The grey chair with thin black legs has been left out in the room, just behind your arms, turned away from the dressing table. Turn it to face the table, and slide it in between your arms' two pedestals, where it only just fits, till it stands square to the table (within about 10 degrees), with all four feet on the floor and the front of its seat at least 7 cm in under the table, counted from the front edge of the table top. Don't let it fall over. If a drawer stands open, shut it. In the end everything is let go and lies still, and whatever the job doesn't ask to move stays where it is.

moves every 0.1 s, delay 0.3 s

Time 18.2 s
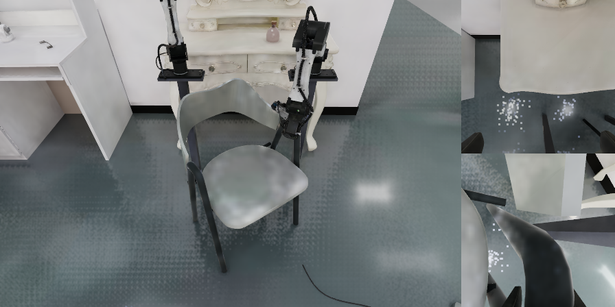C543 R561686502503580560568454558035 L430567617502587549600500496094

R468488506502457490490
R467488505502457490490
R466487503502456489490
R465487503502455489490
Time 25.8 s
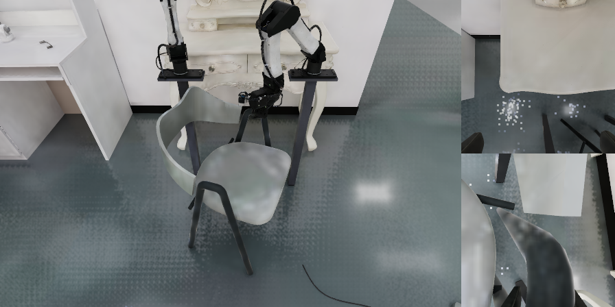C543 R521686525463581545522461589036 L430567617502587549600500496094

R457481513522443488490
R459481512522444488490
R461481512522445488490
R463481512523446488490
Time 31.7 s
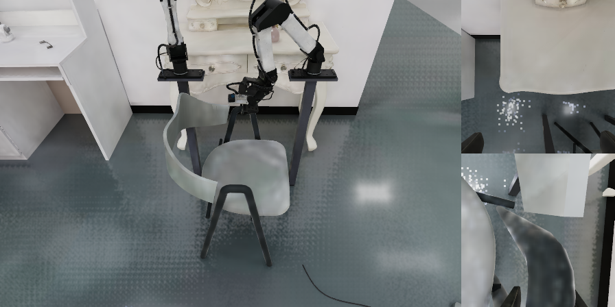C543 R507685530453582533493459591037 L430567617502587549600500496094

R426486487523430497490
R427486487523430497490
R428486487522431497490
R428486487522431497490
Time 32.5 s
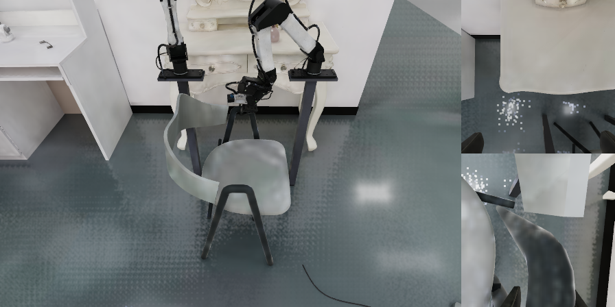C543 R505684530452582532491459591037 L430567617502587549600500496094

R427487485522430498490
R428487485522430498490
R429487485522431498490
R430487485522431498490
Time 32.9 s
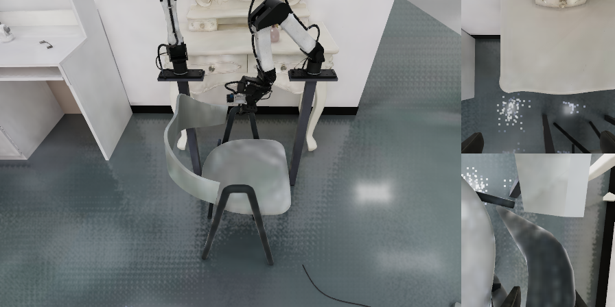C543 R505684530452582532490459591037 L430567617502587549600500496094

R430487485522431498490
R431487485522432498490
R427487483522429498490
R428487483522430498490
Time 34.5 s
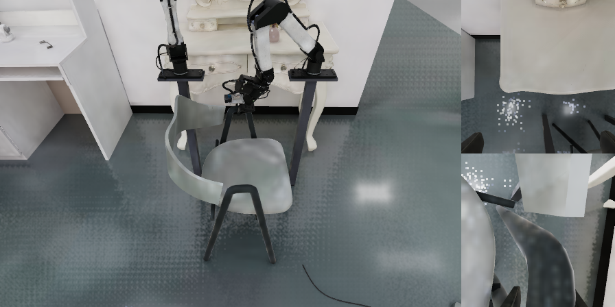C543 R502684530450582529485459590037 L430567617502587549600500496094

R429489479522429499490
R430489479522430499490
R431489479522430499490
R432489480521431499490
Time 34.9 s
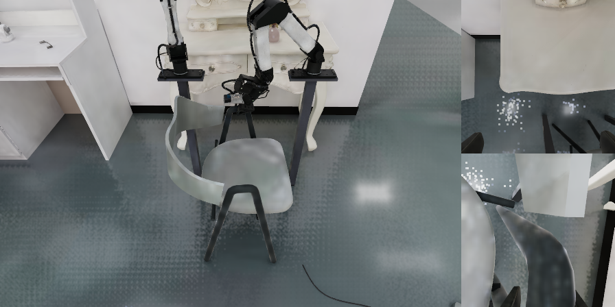C543 R501684530450582529484458590037 L430567617502587549600500496094

R428489477522429500490
R429489477521429500490
R430489477521430500490
R431490478521430500490
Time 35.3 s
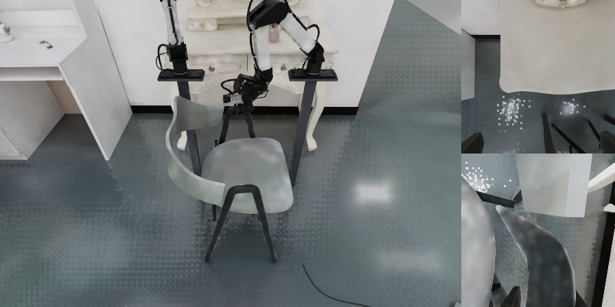C543 R500684530450582528482458589037 L430567617502587549600500496094

R432490478522431500490
R428490476522428500490
R429490476522429500490
R430490476522430500490
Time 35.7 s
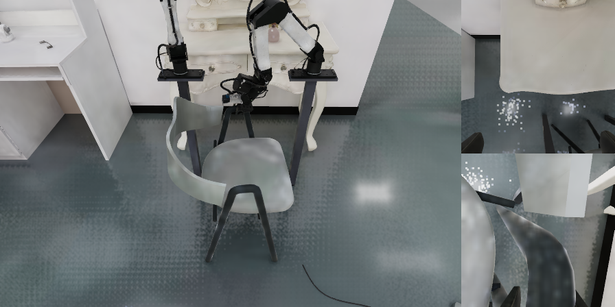C543 R499684530449582527481458589037 L430567617502587549600500496094

R431490476522430501490
R432490477522430501490
R433490477521431501490
R430490474521429501490
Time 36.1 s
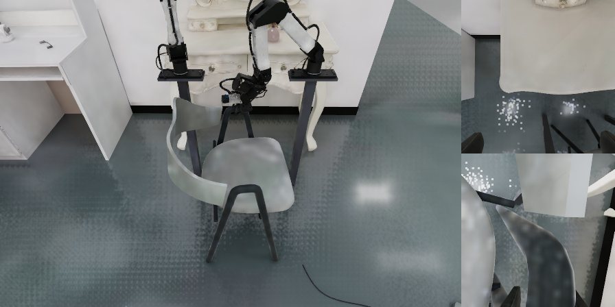C543 R498684530449582527479458589037 L430567617502587549600500496094

R430490474521429501490
R431490474521429501490
R432490474521430501490
R432489474521430501490
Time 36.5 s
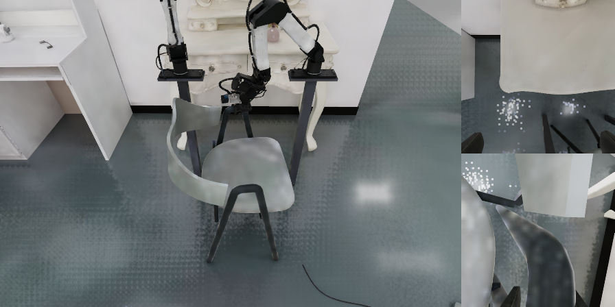C543 R497684530449582526478458588037 L430567617502587549600500496094

R433490474521430501490
R434489474521431501490
R430489471521428502490
R430489471521428502490
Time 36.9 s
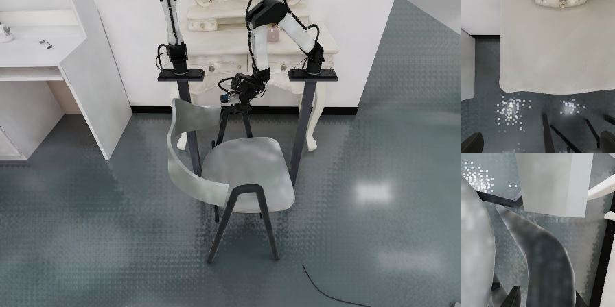C543 R496684530448582526477458588037 L430567617502587549600500496094

R431489471521429502490
R432489472521429502490
R432489471521429502490
R433489472521429502490
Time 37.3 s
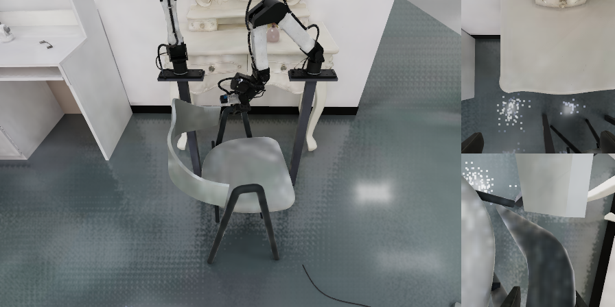C543 R496684529448582525477458588037 L430567617502587549600500496094

R433489472521430502490
R433489472521430502490
R431490469522428502490
R432490470521429502490
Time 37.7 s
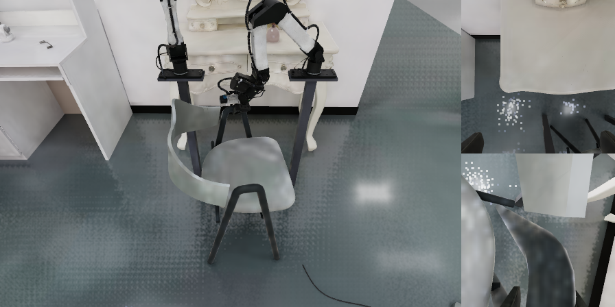C543 R495684529448582525476458588037 L430567617502587549600500496094

R433490470521430502490
R431491468521428502490
R433490469521430502490
R436490470521431502490
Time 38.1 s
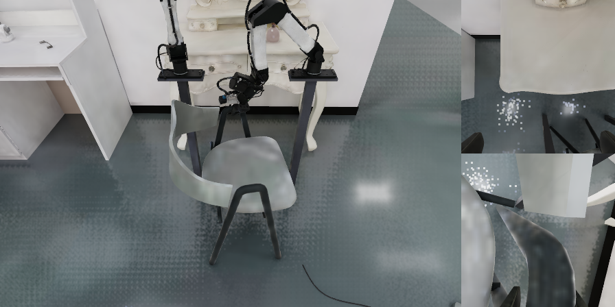C543 R494684529447582523472458587037 L430567617502587549600500496094

R434490467521430503490
R436490468521431503490
R434490466521430503490
R436490467521431504490
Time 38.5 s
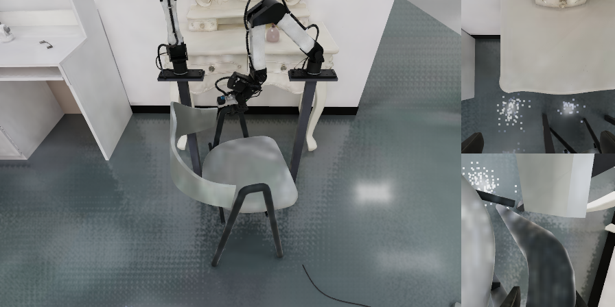C543 R491684528446582520468458585038 L430567617502587549600500496094

R434489466521430504490
R436489467521431504490
R434489466521430505490
R436489467521431505490
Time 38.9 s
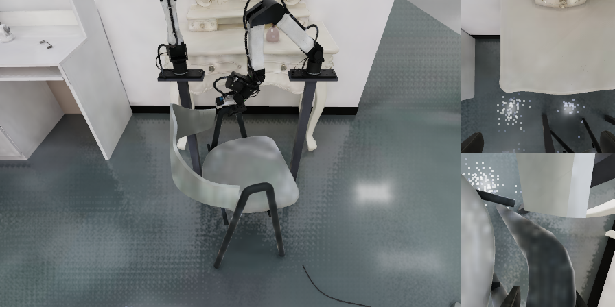C543 R489684527446582518464458584038 L430567617502587549600500496094

R433488465520429505490
R435488466520431505490
R437488467520432505490
R435488465520430506490
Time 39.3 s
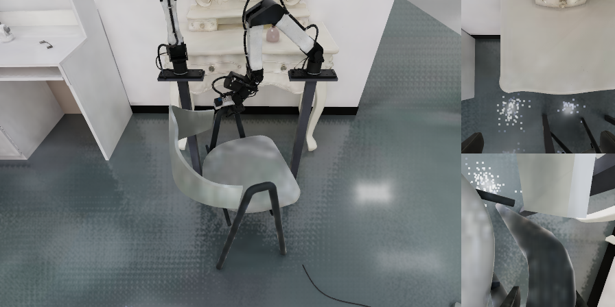C543 R487685527445582516461458582038 L430567617502587549600500496094

R437487466520432506490
R435487464520430506490
R437487465520431507490
R434487464520430507490
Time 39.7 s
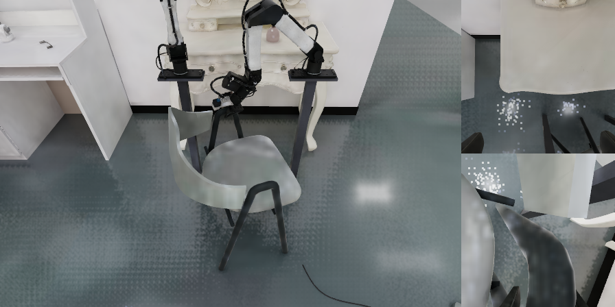C543 R485685526445582513457458580038 L430567617502587549600500496094

R436486465519431507490
R439486465519433507490
R436486464519431508490
R438485464519432508490
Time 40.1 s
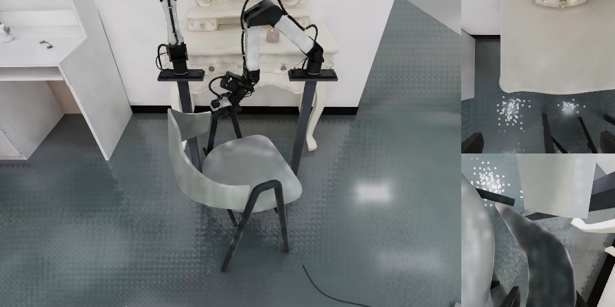C543 R482685525445583511454459578038 L430567617502587549600500496094

R436485462519431508490
R439485464519432509490
R437485462518431509490
R439484463518433509490
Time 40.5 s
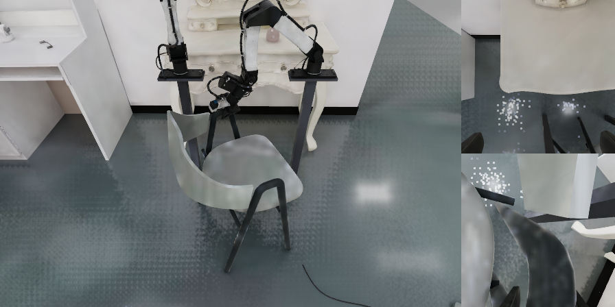C543 R480686524445583509450459576038 L430567617502587549600500496094

R437484461518432510490
R439484462518433510490
R441484464518434510490
R441484462518434510490
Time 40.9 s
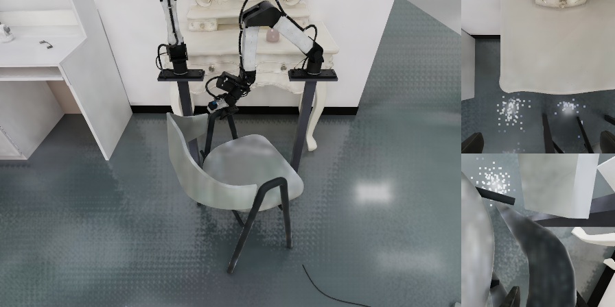C543 R478686523445583506446459574038 L430567617502587549600500496094

R441484462517434511490
R441484461517434511490
R441484460517434511490
R442484460517434512490
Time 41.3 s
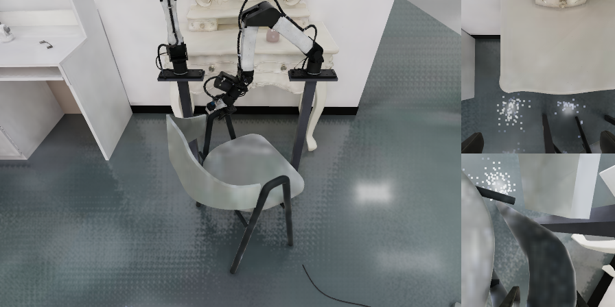C543 R476686522445583503442459570038 L430567617502587549600500496094

R445485461516435512490
R446485462516436512490
R448485463516437513490
R451485465516439513490
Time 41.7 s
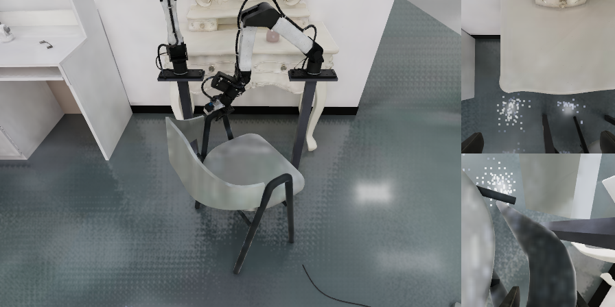C543 R473686520445584500438459567039 L430567617502587549600500496094

R454485466516441513490
R456485468516442513490
R459485469516444513490
R461485471516445514490
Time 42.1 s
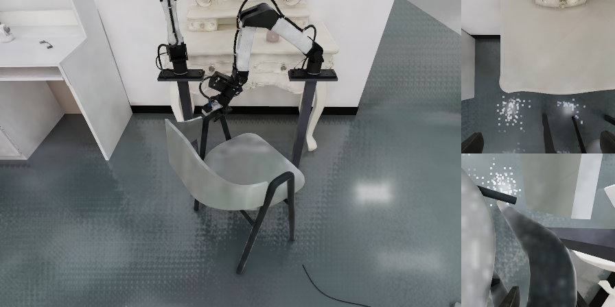C543 R470686519446584497434460563039 L430567617502587549600500496094

R463485472516446514490
R465485474515448514490
R467485475515449514490
R469485476515451514490
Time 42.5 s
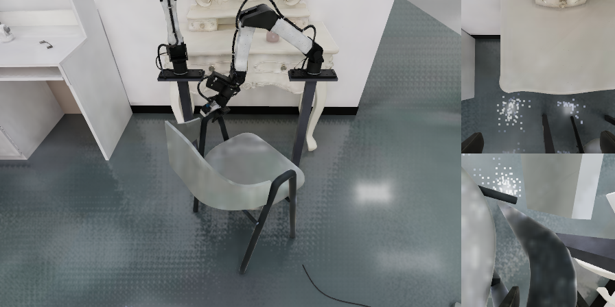C543 R468686517446584494431460560039 L430567617502587549600500496094

R471485477515452514490
R472485478515453515490
R474485480515454515490
R476485481515456515490
